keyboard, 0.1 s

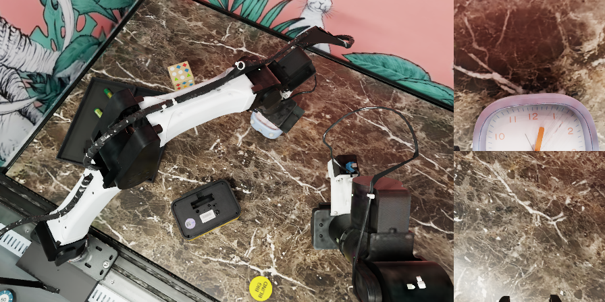R 186 569 85, -2 88 48, 100 0 3, 26. L 120 689 352, 25 93 28, 74 0 -67, 95. Camera 753, 0 94 33, 100 0 0

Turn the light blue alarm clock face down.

L> a1 f3 w1
